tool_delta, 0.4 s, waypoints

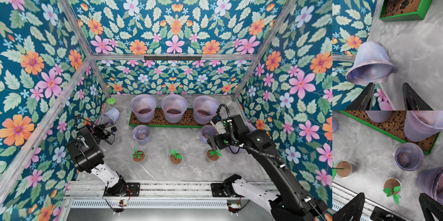R 267 642 311, -20 87 44, 91 -1 42, 90. L -414 822 494, 20 47 86, 31 80 -52, 47. Camera 890, 0 79 62, 100 0 0

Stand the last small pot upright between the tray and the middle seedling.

R500500500500500500501 L474430504533477534499
